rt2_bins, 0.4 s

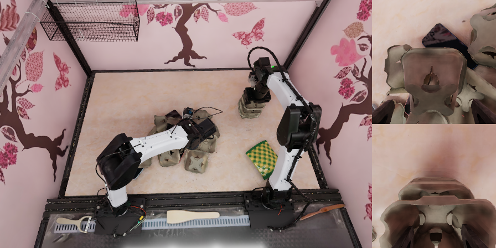R 433 -298 114, 17 -2 -98, 4 -100 3, 56. L 285 62 113, 60 28 -75, -6 -92 -39, 92. Camera -126 47 917, 49 -2 -87, -4 -100 0

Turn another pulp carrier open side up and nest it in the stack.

0 127 128 118 129 128 128 69 133 130 122 127 128 128 1
